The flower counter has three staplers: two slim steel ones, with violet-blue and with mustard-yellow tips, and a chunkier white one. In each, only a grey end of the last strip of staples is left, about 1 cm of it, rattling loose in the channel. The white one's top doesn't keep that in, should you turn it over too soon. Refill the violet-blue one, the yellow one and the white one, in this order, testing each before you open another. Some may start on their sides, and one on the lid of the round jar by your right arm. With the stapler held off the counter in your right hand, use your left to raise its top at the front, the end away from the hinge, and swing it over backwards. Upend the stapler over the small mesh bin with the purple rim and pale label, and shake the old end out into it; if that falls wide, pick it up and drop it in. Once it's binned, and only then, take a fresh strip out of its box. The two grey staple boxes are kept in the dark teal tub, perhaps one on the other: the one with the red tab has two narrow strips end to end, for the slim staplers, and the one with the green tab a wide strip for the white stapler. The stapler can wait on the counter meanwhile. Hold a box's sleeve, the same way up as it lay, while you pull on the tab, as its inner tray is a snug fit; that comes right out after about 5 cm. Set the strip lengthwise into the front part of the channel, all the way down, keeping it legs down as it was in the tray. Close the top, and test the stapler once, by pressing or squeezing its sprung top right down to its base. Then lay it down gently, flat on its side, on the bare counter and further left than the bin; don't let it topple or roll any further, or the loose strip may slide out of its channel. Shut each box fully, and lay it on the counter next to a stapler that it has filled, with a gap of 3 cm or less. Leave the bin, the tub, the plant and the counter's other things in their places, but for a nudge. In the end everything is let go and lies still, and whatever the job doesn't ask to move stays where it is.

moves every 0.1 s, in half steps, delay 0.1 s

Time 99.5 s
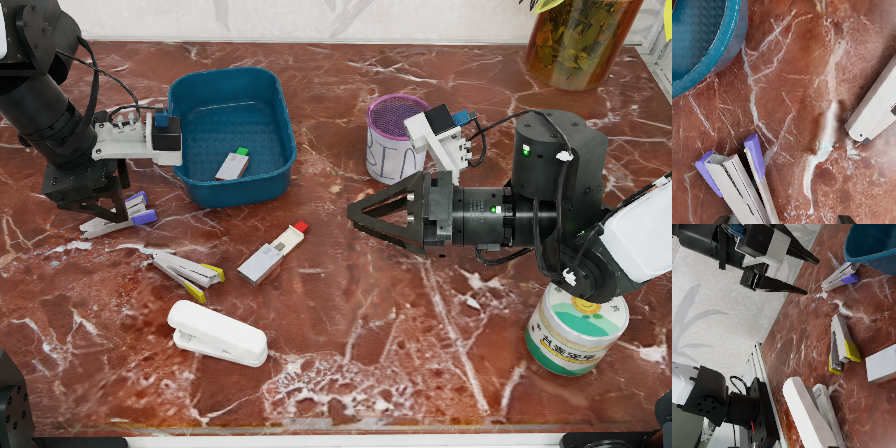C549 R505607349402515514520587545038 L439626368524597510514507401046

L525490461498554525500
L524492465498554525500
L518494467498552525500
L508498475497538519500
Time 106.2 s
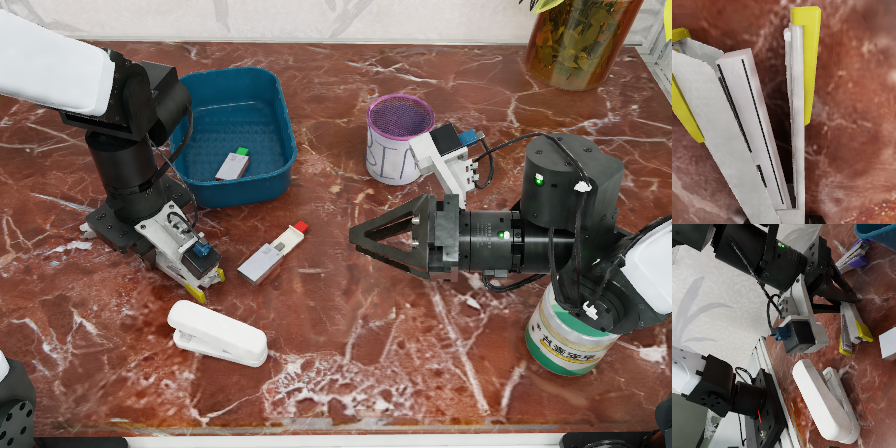C549 R505607342402515514520587544038 L447641360499600499437499422022

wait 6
L500498502500500500495
L500498502500500500495
hold
L501498504
L501498504
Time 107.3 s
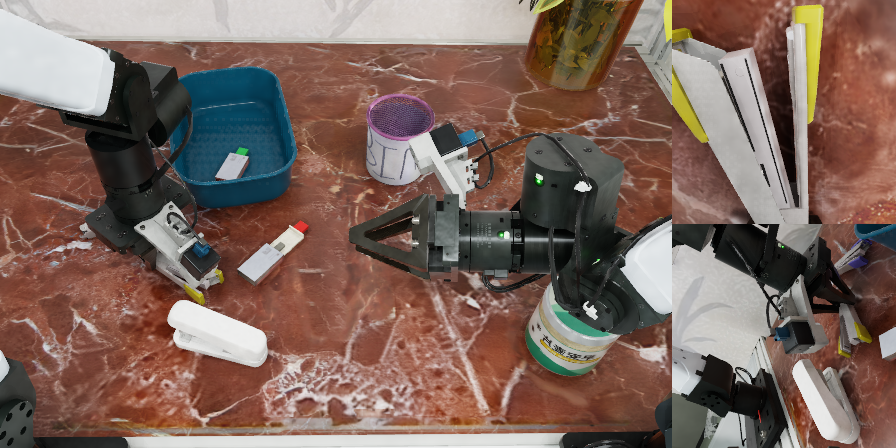C549 R505607342402515514520587544038 L447641359499600498437498422019

hold
L500500502502500500495
L500500502500500500495
L500500502500500500495
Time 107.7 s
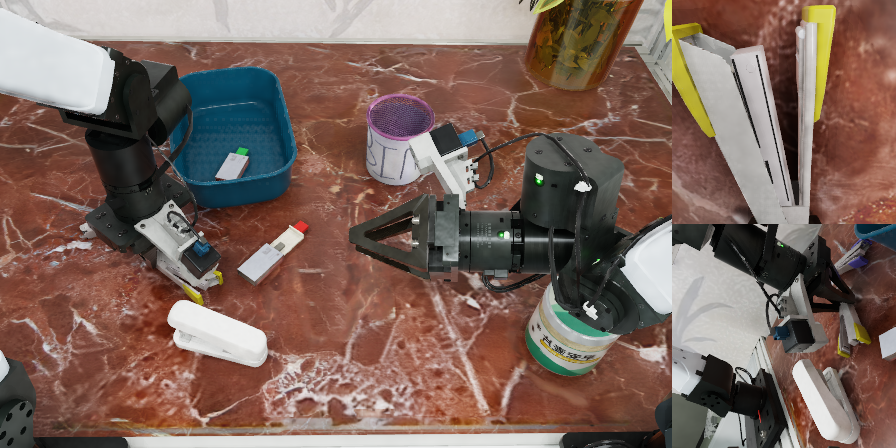C549 R505607342402515514520587544038 L447641360499600499437498422017

L500500502500500500508
hold
hold
L500474500502500500500
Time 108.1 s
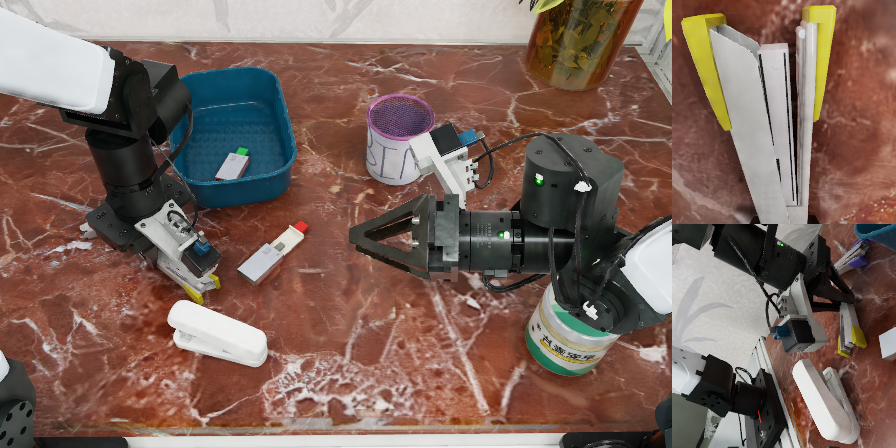C549 R505607342402515514520587544038 L447641360499600499437499422017

L502448500504498499500
L514424497516492492500
L527412493529484482500
L524438488521486484500
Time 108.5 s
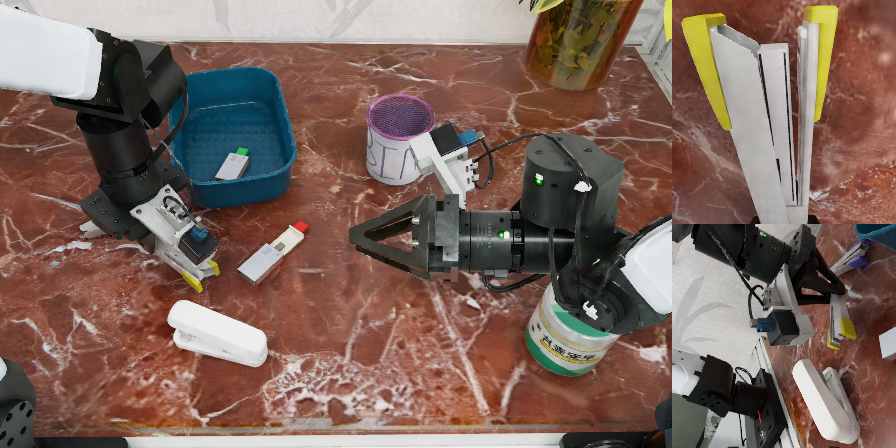C549 R505607342402515514520587544038 L448633361502600505438505421017

L539456476518482483500
L552470470516480483500
L552474470515482484500
L559462481522478482500
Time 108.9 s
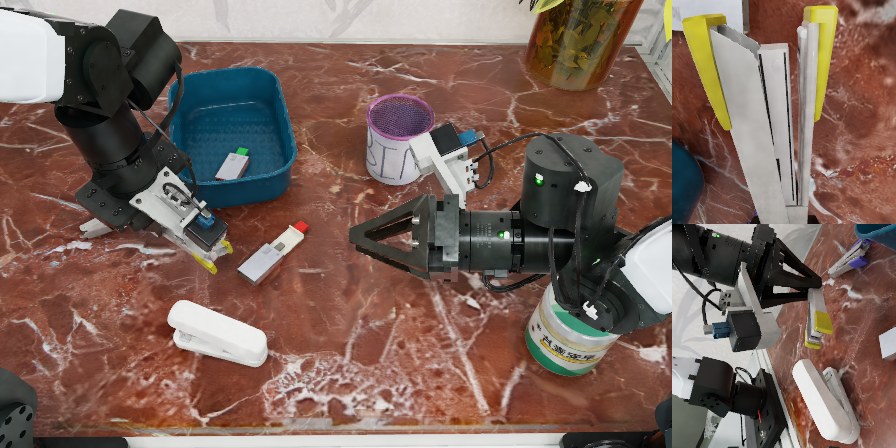C549 R505607342402515514520587544038 L454623358508598517443519420017

L557462488524476482500
L557468488524476482500
L538478497519478487500
L529480507520478489500
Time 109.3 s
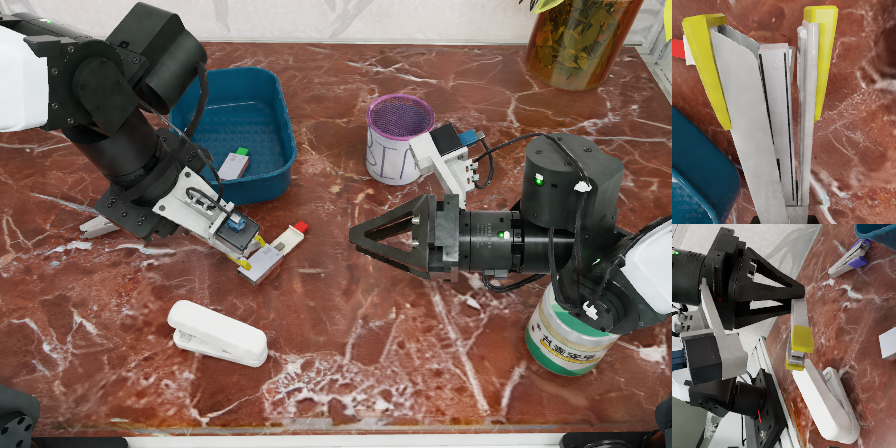C549 R505607342402515514520587544038 L464616354516594529451533420017

L525484508518480491500
L527482508518482491500
L525482508518484489500
L519484512516484490500
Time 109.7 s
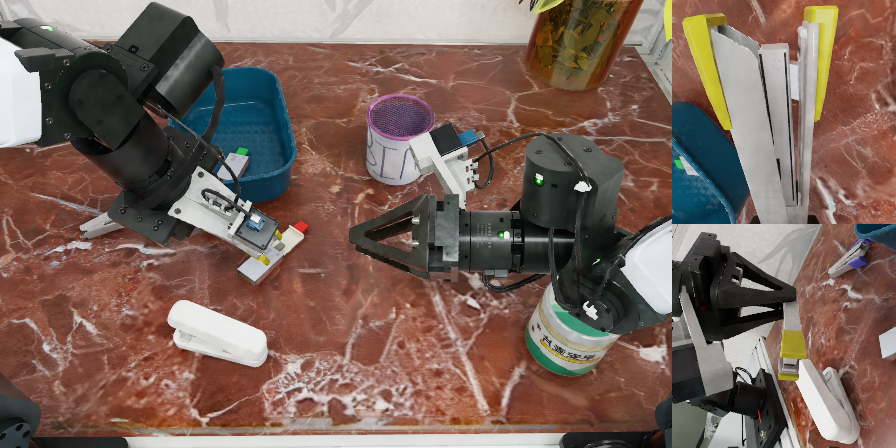C549 R505607342402515514520587544038 L467614353517593534455538419017

L517486512516486492500
L519486512516488492500
L519486510516488492500
L519486512516488492500
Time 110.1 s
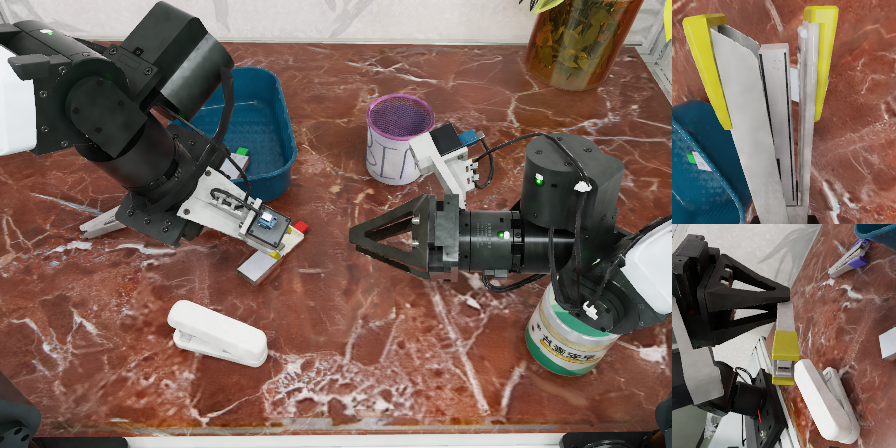C549 R505607342402515514520587544038 L469612352518591538459542419017

L514490513515490492500
L510492514513490493500
L508496515511492493500
L508496515509492494500
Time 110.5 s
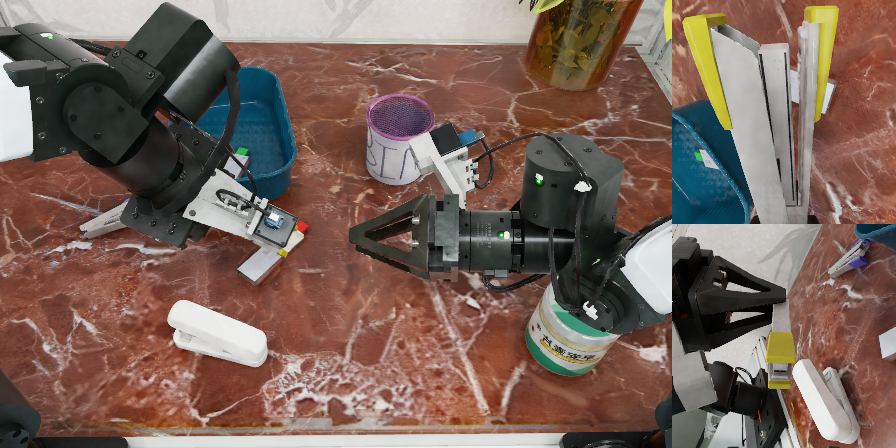C549 R505607342402515514520587544038 L470611352518590540461544419017

L508496515509494494500
L507496513509494496500
L507496513509496496500
L506496509507496496500
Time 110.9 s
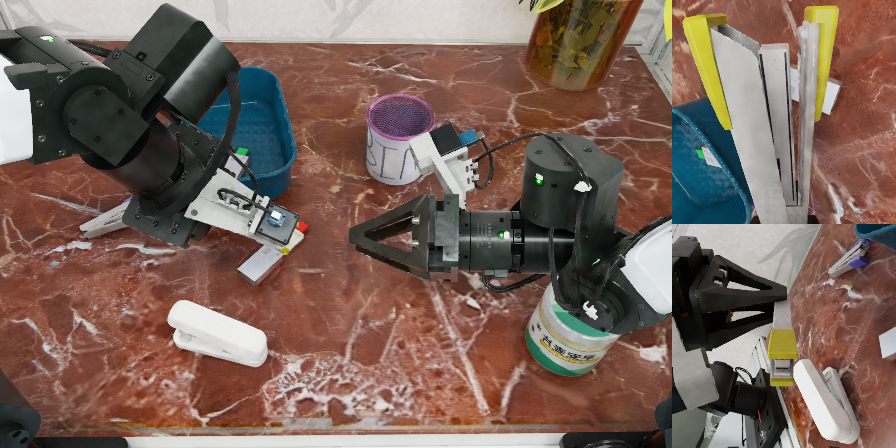C549 R505607342402515514520587544038 L470611353518589542463546419017

L504496507505498497500
L503496503
hold
hold
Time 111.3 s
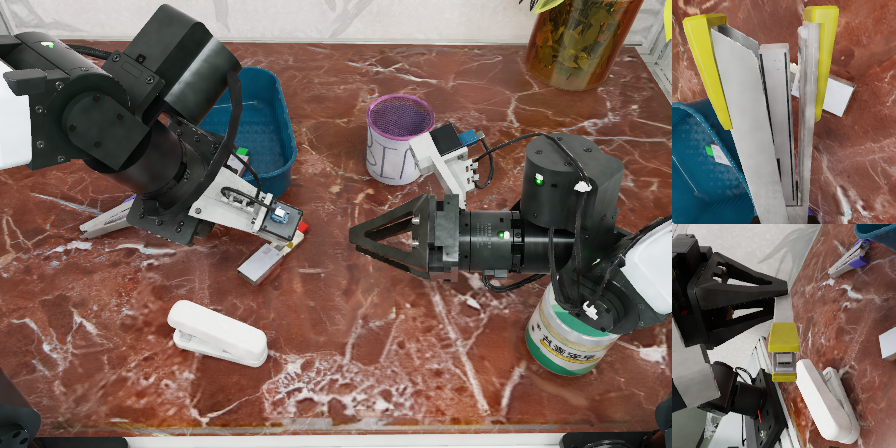C549 R505607342402515514520587544038 L471610354519587545465549420017

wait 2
R480504503500498500500
R458506506500496502500
R442506508502494501508
R441496513503496505508
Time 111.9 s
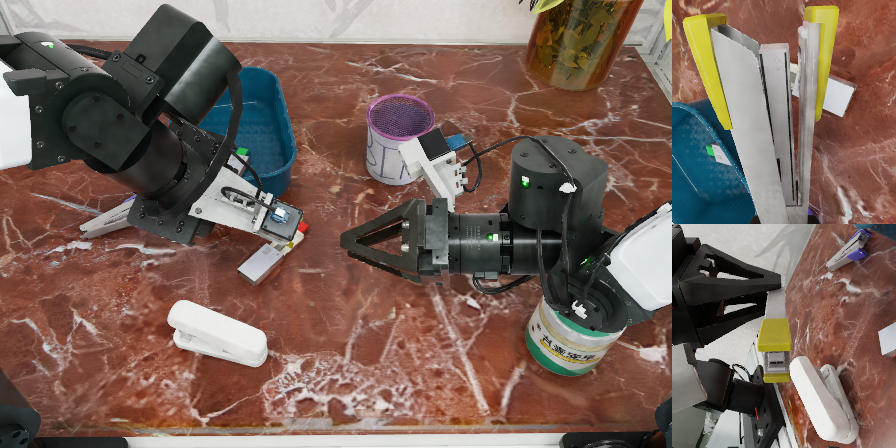C549 R502609342402517512521588543040 L471610354519587545465549420017

R456486513506500507505
R468486510503502505500
R477490508
R485492506
